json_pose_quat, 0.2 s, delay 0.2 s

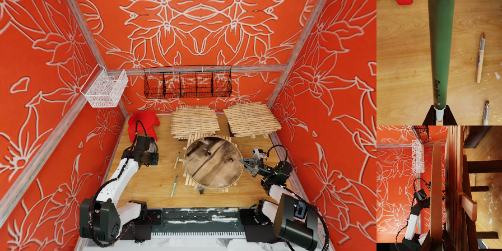R 221 -218 186, 47 88 1, -2 2 -100, 9. L 270 257 130, 45 -11 -89, -11 -99 7, 9. Camera -159 35 909, 66 2 -75, 0 -100 -3
{"right": {"position": [0.221, -0.218, 0.186], "rotation": [0.690, -0.682, 0.178, -0.162], "gripper": 0.009}, "left": {"position": [0.270, 0.257, 0.130], "rotation": [0.047, 0.970, -0.046, 0.234], "gripper": 0.009}}

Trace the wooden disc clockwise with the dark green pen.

{"right": {"position": [0.230, -0.223, 0.208], "rotation": [0.686, -0.682, 0.181, -0.176], "gripper": 0.000}, "left": {"position": [0.229, 0.331, 0.071], "rotation": [0.013, 0.994, 0.070, -0.085], "gripper": 0.000}}
